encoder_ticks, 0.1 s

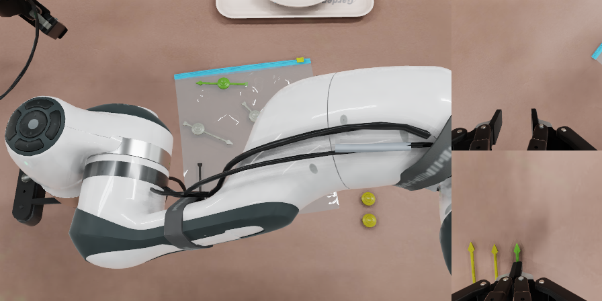R joints 56 67 32 -58 -32 118 -4, 207 219 15, 0 0 -100, 100 2 0, 2. L joints 0 7 -22 -143 -7 162 27, 497 327 126, 20 -17 -96, -66 -76 0, 40. Camera -1 0 865, 35 3 -94, 3 -100 -2
2689,2814,2410,1387,1682,3385,1999,2,2049,2125,1794,421,1967,3894,2352,40

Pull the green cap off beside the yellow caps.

2689,2814,2410,1387,1682,3385,1999,23,2049,2125,1794,421,1967,3894,2352,39
